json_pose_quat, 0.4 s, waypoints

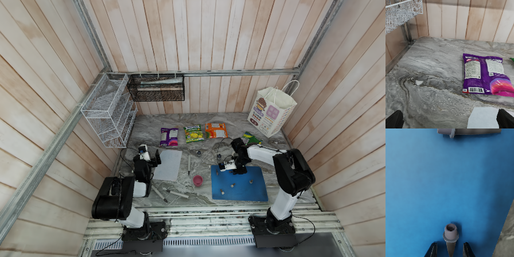R 286 -184 16, -1 14 -99, 100 8 0, 27. L 375 315 119, 97 7 -23, 8 -100 5, 94. Camera -117 61 905, 64 -1 -76, -3 -100 -2
{"right": {"position": [0.286, -0.184, 0.016], "rotation": [0.051, -0.677, -0.733, -0.051], "gripper": 0.027}, "left": {"position": [0.375, 0.315, 0.119], "rotation": [0.007, -0.781, -0.047, -0.622], "gripper": 0.094}}

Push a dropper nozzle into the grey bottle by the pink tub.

{"right": {"position": [0.285, -0.185, 0.025], "rotation": [0.052, -0.678, -0.732, -0.042], "gripper": 0.029}}
